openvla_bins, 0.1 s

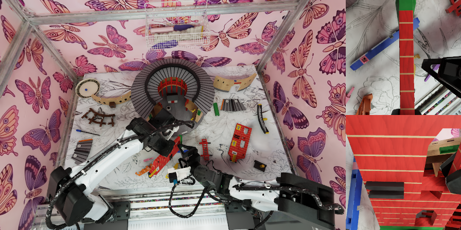R 34 170 763, -59 -47 66, -4 -79 -61, 91. L -22 146 729, 32 44 84, 80 35 -48, 10. Camera 869, -1 -44 -90

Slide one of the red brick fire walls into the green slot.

126 127 130 128 128 128 255 128 128 128 128 128 128 0
